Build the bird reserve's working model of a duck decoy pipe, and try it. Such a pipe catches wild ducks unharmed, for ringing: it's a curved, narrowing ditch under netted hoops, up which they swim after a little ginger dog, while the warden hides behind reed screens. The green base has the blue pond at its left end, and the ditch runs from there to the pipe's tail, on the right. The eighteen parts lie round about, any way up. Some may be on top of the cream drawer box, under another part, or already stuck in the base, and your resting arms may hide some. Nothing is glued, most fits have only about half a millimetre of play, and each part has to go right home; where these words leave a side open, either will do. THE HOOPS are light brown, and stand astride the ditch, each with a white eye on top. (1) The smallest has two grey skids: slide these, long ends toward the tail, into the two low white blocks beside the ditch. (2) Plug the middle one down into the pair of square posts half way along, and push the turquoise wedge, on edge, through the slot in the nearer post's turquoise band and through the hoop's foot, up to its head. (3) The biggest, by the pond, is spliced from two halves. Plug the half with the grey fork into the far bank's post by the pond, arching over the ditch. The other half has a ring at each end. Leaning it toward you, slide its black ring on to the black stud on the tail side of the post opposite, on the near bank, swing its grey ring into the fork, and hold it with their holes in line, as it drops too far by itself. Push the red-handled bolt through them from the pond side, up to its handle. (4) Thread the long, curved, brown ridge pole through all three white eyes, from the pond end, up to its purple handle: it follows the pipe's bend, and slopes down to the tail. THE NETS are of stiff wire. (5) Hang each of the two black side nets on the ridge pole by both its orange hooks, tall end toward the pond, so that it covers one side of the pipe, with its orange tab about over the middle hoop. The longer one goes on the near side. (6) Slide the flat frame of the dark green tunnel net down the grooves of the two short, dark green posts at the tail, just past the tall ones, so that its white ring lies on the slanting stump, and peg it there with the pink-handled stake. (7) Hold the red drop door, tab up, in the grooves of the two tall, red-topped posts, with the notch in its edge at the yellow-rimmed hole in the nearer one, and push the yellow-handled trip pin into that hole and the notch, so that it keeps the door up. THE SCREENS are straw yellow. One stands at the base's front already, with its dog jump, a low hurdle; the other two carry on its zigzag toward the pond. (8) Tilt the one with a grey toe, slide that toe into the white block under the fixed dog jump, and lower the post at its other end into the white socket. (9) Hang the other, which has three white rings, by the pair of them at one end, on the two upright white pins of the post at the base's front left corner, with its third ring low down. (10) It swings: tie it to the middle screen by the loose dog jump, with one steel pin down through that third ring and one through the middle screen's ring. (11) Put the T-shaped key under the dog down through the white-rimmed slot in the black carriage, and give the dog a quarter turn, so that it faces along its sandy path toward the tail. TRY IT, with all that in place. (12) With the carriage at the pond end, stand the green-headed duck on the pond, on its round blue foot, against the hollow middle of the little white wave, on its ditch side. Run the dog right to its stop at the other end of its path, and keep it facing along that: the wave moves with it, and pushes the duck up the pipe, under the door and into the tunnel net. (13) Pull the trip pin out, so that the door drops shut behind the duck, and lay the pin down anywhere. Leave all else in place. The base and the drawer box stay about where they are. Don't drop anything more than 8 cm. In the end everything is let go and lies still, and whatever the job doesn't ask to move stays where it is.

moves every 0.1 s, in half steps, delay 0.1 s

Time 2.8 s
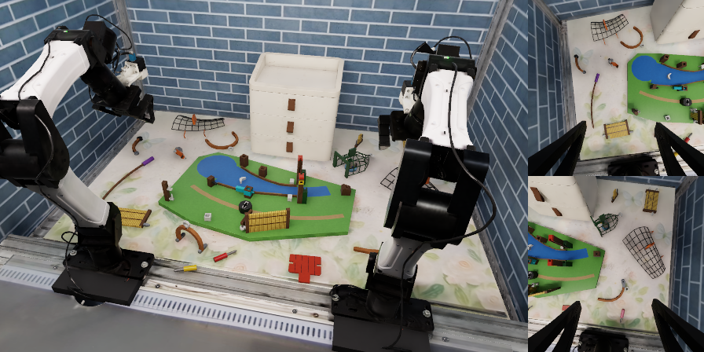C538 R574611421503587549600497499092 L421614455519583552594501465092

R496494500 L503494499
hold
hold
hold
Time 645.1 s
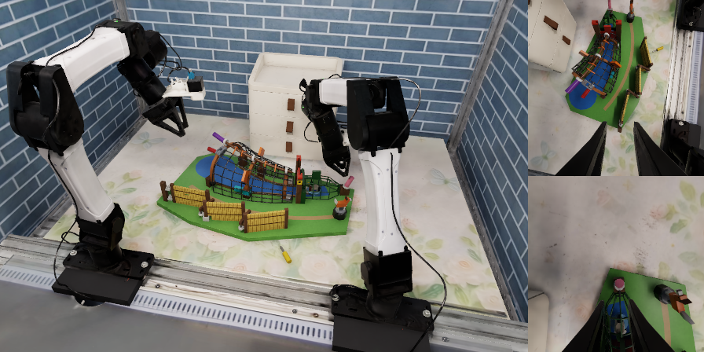C538 R553652455541591496497497400031 L452618442554584498498499400036

R500502496
hold
hold
hold
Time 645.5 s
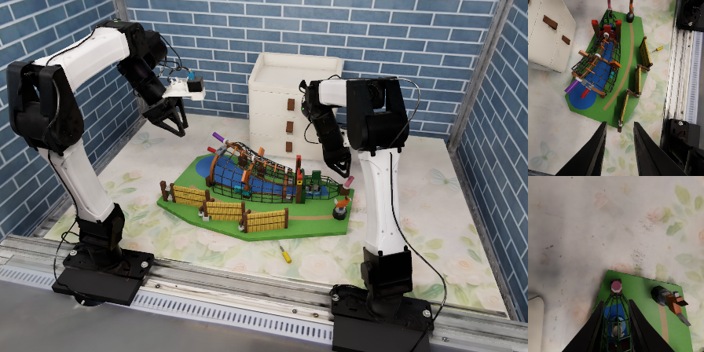C538 R553653454541591495497496400031 L452618442554584498498499400036

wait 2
R502512505502498501500
R505524509504498502500
R505522509
R506524511506498502500
R505520513506496502500
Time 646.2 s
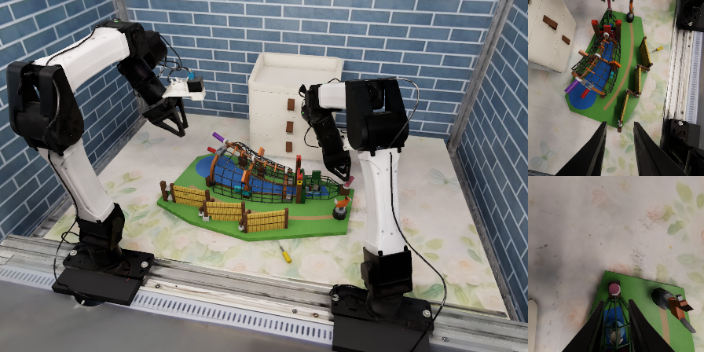C538 R553656453542591495497496400031 L452618442554584498498499400036

R509522510506496502500
R508514512
R509510510
R509508508504498502500
